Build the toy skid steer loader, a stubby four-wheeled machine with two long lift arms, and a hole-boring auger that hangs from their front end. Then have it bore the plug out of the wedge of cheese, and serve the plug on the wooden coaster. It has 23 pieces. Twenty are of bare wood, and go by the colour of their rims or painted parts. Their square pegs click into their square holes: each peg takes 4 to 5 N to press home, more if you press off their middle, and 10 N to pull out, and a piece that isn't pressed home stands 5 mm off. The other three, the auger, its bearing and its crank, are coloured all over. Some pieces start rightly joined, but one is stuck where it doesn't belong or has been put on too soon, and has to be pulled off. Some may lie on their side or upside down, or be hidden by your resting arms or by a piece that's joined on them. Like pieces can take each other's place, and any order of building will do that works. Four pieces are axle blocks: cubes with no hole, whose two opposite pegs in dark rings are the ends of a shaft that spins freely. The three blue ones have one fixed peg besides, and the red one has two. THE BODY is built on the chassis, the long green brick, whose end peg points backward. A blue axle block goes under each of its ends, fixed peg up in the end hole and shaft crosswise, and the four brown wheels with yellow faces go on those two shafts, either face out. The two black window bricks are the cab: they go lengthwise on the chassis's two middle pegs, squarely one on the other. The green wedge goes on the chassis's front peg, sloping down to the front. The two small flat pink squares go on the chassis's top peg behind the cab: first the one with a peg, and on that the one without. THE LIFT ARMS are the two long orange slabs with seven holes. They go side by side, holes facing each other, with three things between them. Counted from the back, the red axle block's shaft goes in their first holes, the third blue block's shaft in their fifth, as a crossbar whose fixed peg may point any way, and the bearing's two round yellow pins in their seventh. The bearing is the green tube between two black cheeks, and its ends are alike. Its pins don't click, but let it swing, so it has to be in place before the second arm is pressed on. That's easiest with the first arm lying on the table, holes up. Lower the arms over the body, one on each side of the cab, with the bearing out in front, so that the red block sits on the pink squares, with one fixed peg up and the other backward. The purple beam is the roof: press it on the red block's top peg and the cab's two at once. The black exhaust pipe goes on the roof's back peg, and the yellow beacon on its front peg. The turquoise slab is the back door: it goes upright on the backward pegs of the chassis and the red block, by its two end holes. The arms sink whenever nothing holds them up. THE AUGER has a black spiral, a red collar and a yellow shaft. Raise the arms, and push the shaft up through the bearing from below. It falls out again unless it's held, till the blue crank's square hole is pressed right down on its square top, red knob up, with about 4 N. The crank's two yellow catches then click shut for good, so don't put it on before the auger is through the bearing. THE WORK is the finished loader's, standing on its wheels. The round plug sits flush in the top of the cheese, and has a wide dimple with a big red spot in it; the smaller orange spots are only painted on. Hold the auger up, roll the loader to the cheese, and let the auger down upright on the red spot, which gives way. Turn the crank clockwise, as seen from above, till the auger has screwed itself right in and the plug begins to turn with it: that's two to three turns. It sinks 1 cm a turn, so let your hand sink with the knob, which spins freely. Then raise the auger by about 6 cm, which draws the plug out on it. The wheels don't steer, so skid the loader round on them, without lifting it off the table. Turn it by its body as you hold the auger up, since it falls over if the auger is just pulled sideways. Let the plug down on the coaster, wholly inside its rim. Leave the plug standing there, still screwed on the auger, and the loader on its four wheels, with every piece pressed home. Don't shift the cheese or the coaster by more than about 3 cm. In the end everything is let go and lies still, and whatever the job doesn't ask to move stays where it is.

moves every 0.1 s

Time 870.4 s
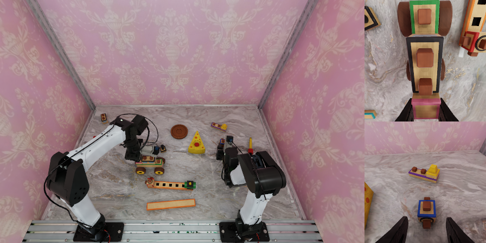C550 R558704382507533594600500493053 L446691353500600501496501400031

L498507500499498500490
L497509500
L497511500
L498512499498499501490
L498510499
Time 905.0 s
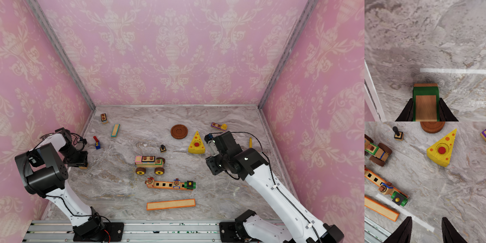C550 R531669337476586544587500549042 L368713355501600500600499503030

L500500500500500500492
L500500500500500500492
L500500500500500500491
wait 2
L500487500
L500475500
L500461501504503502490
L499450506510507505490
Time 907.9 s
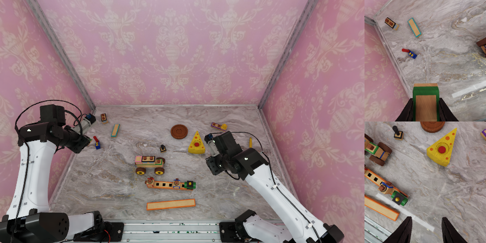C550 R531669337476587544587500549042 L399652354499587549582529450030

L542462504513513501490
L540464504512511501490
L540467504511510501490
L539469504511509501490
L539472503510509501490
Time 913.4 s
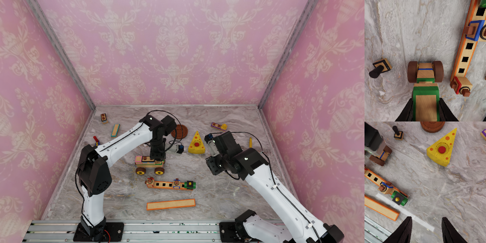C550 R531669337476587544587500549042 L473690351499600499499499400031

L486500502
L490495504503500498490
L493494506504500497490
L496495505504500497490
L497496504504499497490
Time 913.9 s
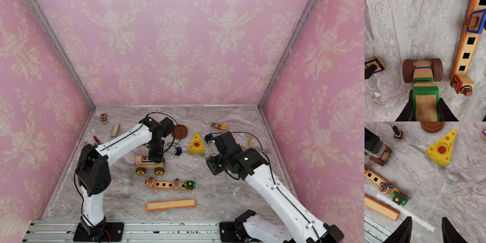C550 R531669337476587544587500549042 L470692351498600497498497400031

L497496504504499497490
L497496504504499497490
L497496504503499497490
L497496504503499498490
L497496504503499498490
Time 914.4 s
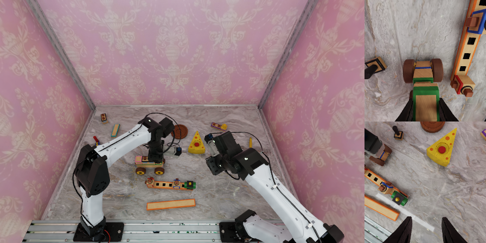C550 R531669337476587544587500549042 L470692351499600498498498400031

L497496504503499498490
L497496504503499498490
L498496504
L499496503
L500496501
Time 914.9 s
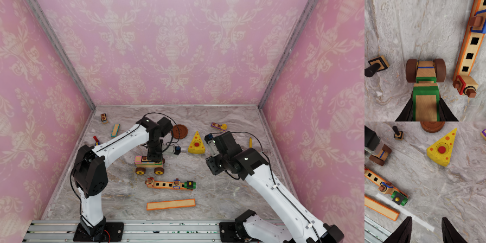C550 R531669337476587544587500549042 L470692352501600500499500400031

L500497500
L500497499
L500499499
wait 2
L498500498499500502490
L498500495499501503490
L498500496498501503490
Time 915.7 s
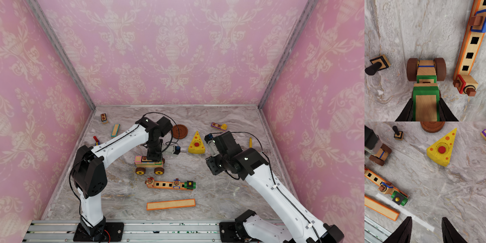C550 R531669337476587544587500549042 L469691352501600501499501400031

L498500496499500503490
L499500497
L501500498
L501500498
L501500498
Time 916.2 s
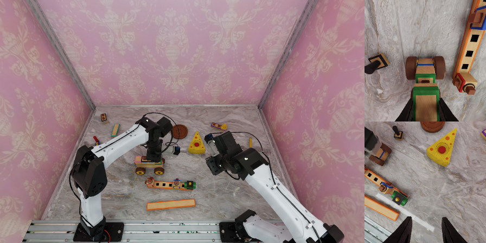C550 R531669337476587544587500549042 L469691352499600501498501400031

L501500498
hold
hold
L502500501
L502500502
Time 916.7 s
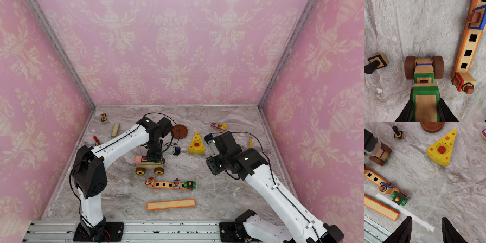C550 R531669337476587544587500549042 L469691351499600501498501400031

hold
L500502501
L500503500
L500503500
L499502501
L498501503500499500490
L498501503
L498500503
L499503504
L500506504501499499490
L500507504
L500507504
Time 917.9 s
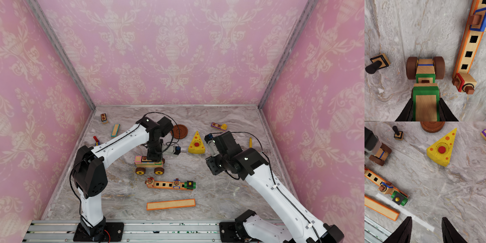C550 R531669337476587544587500549042 L470690352499600501498501400031

L498509503
L497510502
L497513501
L497515501499499501490
L497516501
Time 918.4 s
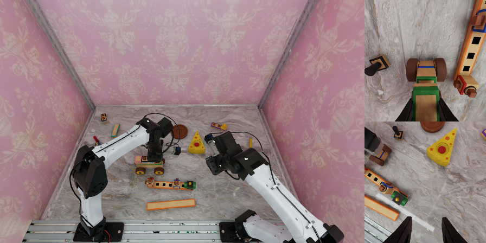C550 R531669337476587544587500549042 L470692352500600502499502400031

L497516501499499501490
L497517501
L497517501
L496517501
L497516501
L497517501
L497516501
L497517501
L497517501
L497517501
L497516501
L497517501
L497516501
L497516501
L497517501
L496506500
L495495499500500500490
L495495499
L495496499
L496496500
L496496501
L496496501
L497496501
L498496501
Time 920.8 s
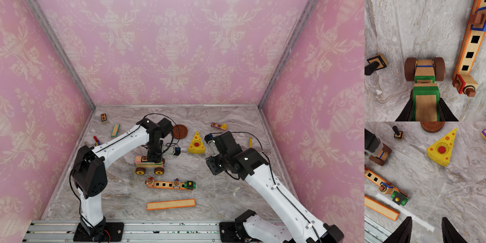C550 R531669337476587544587500549042 L469692351499600501499501400031

L499496500
L499496500
L499496500
L499496500
L499498500
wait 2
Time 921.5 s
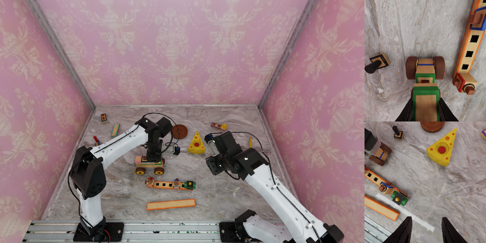C550 R531669337476587544587500549042 L469691352500600502499502400031

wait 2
L500501501
L501501502
L500503502501500500490
L500505501
L501505501
L501505501
L501505501
L501507501
L501506501
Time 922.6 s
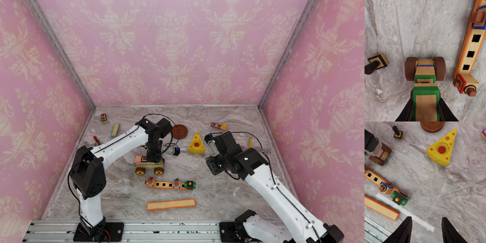C550 R531669337476587544587500549042 L469692352500600502499502400031

L502504501
L501504501
L501503501
L501503501
L501503501
L501503500
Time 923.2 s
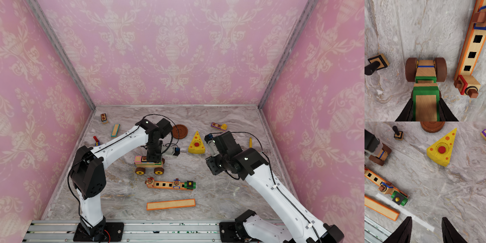C550 R531669337476587544587500549042 L469693352500600502499502400031

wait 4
L500502500499500500490
L500505500498500501490
L500508499497500501490
L500511499496501502490
L500512498496501502490
L500512498496501502490
L500512498496500502490
L500512499496500502490
L500512498496500502490
L500512498496500502490
L500512499496500502490
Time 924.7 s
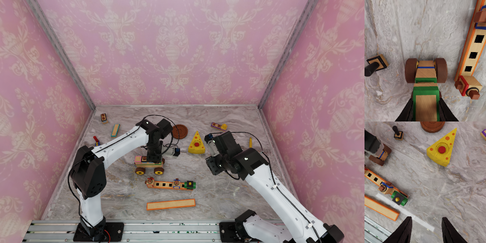C550 R531669337476587544587500549042 L469694352499600502498502400031

L500511499496500502490
L500509499497500501490
L500507498
L500505498
L500505498
L499505498
L499505498
L499505498
L499505498
L499505498
L499505498
L499505498
L499505498
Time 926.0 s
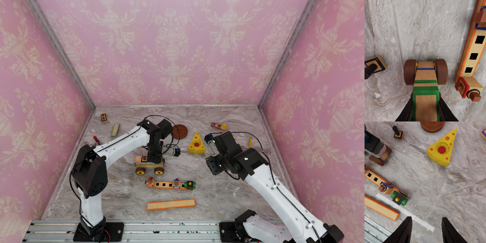C550 R531669337476587544587500549042 L469695352499600501498501400031

L499503499499500501514
L500500500500500500500
L500499500500500500522
L500493500502500499512
L500491500502500498506
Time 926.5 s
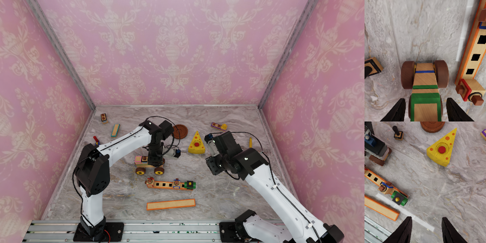C550 R531669337476587544587500549042 L469697352497600499498499400055

L500491500502500498500
L500491500503500498500
L500491500503500498500
L501491500502500498500
L501490501503500498500
L501489501503500498500
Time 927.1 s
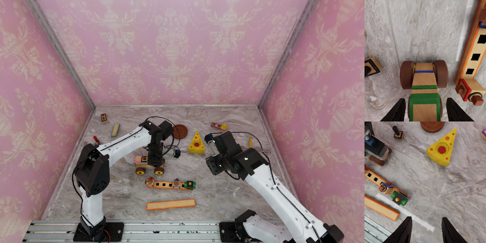C550 R531669337476587544587500549042 L469697352498600499498499400055

L501490501503500498500
L501484501
L500479501
L500472501
L500467501
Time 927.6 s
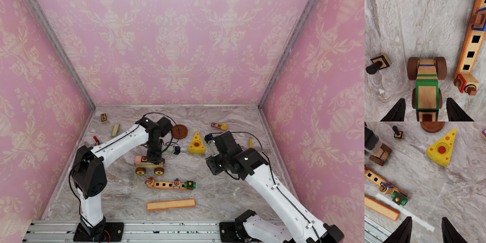C550 R531669337476587544587500549042 L470689353500600502498502400055

L499467498
L497469496497500502500
L487472502499494501500
L479476509501489499500
L469485516503484498500
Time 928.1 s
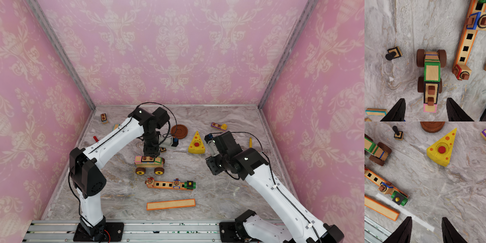C550 R531669337476587544587500549042 L467678355502600505504505400055

L466485522506482496500
L467487524508482495500
L469491526508482495500
L471496529508482495500
L471499531509482494500
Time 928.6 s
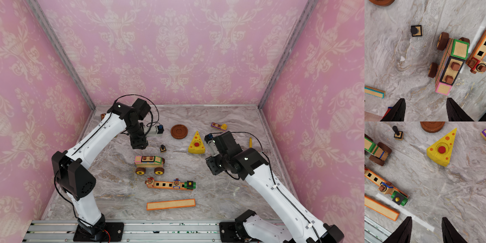C550 R531669337476587544587500549042 L452673364506599514527512405055

L471500532509481494500
L471498533510481493500
L473497535511482493500
L473498534511482493500
L473499534511482492500
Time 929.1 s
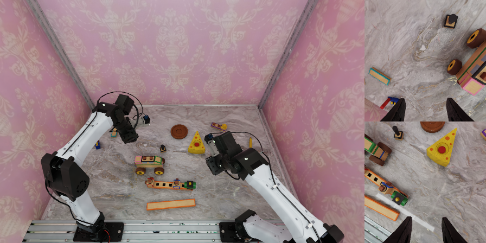C550 R531669337476587544587500549042 L438673374507597525550519416055

L473499535512482492500
L473499536512482492500
L474499537513482492500
L474499538513482491500
L473500538513482491500
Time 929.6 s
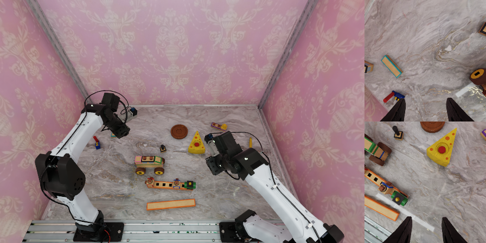C550 R531669337476587544587500549042 L425674385506593537570523432055

L472500539513482491500
L472502540513482492500
L472505540513482492500
L472509541512482492500
L471514542511482492500
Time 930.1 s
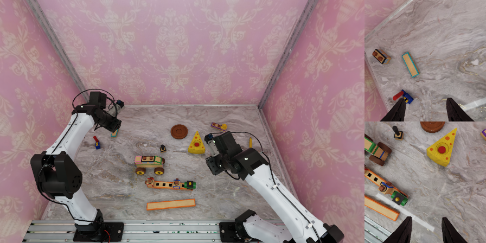C550 R531669337476587544587500549042 L412673395502586550585525454055

L471517543511482492500
L470518542511481492500
L470517542512481492500
L469517543513481492500
L468518543513481492500
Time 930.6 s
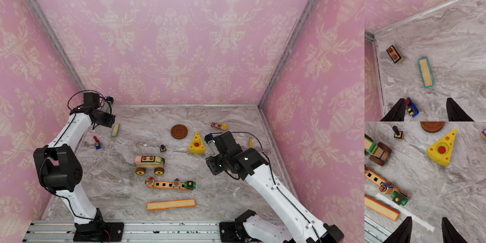C550 R531669337476587544587500549042 L400677406497581559595520477055

L467520542513481493500
L466521541513480493500
L467522540513480494500
L466523540513479494500
L467525539513479494500
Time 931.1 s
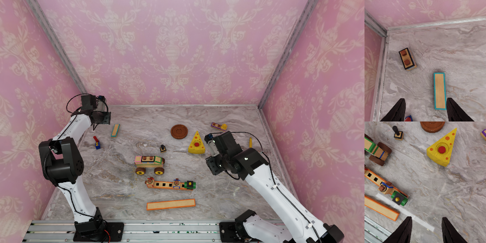C550 R531669337476587544587500549042 L389685416490575565599513500055

L466526538513479494500
L475516531512484497500
L477514529512485498500
L480511528513486498500
L480514527512486498500
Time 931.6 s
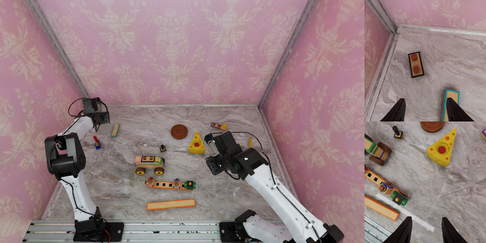C550 R531669337476587544587500549042 L382693423483571568598506519055

L483515522510489499500
L485515518508489499500
L487513517508490499500
L488514515508491499500
L489517514507492500500
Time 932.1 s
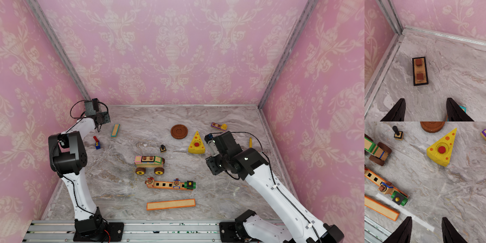C550 R531669337476587544587500549042 L379696426478568570596502528055

L490517512506493500500
L490517511505493500500
L491517511505493500500
L491517510505493500500
L492516509504494501500
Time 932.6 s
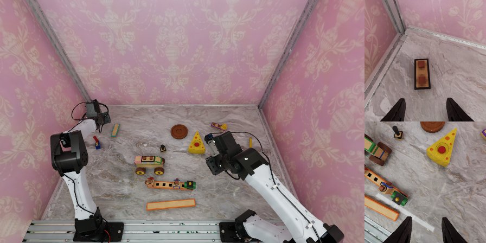C550 R531669337476587544587500549042 L378699428475566571594500533055

L493515509503495501500
L494513508503496501500
L494512508503497501500
L494510508503497501500
L495510508503497501500
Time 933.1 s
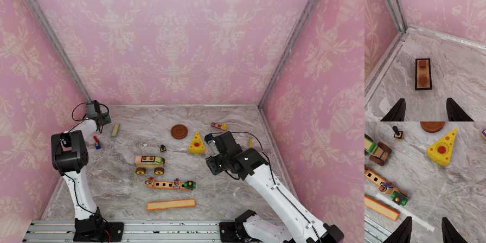C550 R531669337476587544587500549042 L377700428474566571594499535055

L495510508503497501500
L496509507503498501500
L497503505502499501500
L498497504
L499495503
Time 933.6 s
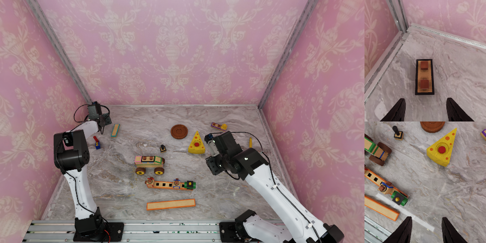C550 R531669337476587544587500549042 L376703429472565571593499537055

L500496502
L500498501
hold
hold
hold
L500498501
L501498501
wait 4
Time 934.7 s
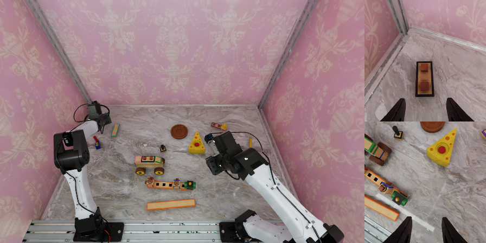C550 R531669337476587544587500549042 L376702430472564572593499537055

hold
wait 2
L498510504
L496516508
L497518508
L497520507
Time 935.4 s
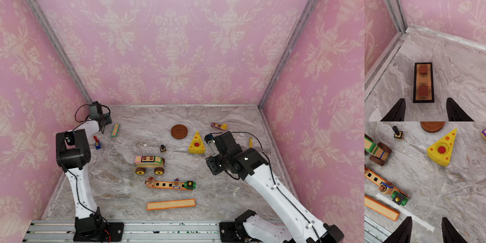C550 R531669337476587544587500549042 L376706432472565571593500537055

L496515507
L495510509
L495507509503500501500
L495505509503500501500
L496505509503500501500
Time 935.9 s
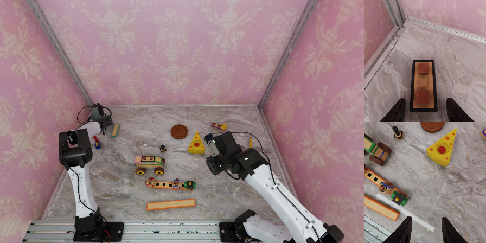C550 R531669337476587544587500549042 L375711434472566570593500537055

L496504509503500501500
L495505508
L496504506
L496502505
L497500504
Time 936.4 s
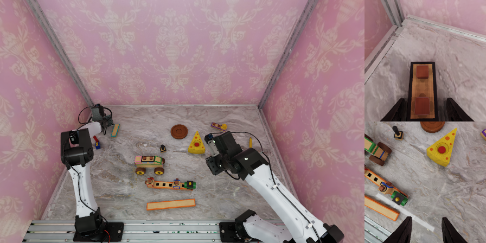C550 R531669337476587544587500549042 L375713435472566570593500537055

L497498504
L497498504
L497499503
L497499503
L498500502
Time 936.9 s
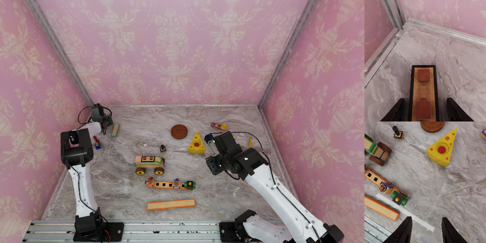C550 R531669337476587544587500549042 L374713436472564571593499537055

hold
hold
hold
hold
L501500500500500500466
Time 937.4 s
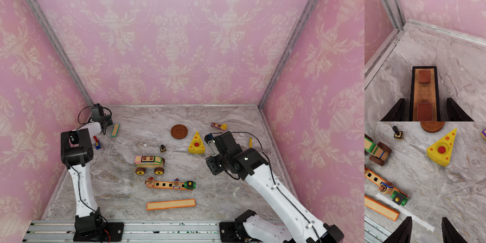C550 R531669337476587544587500549042 L373713436471564572593500537047

L501500500500500500466
L501500500500500499482
L501500500500500499491
L501500500500500500491
L501500500500500500491
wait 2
L500488500
L500475499
L507467492500507500490
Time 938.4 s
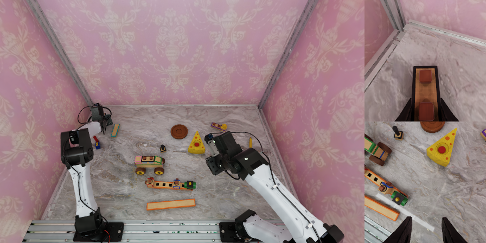C550 R531669337476587544587500549042 L373712436472564572593500537031

L514461483500514500490
L523459473500520500490
L527459467501523501490
L530465465502525501490
L533473465502526501490
